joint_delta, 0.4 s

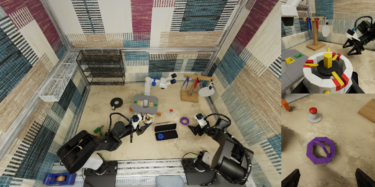R joints -36 69 19 -8 -48 -55, 257 -337 66, 71 40 -59, 53 -85 6, 86. L joints -42 82 15 67 23 0, 228 16 189, 43 -90 0, -90 -43 0, 56. Camera -112 56 884, 63 -1 -77, -3 -100 -1

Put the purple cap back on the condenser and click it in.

R500514492488476498501 L500500500500500500494
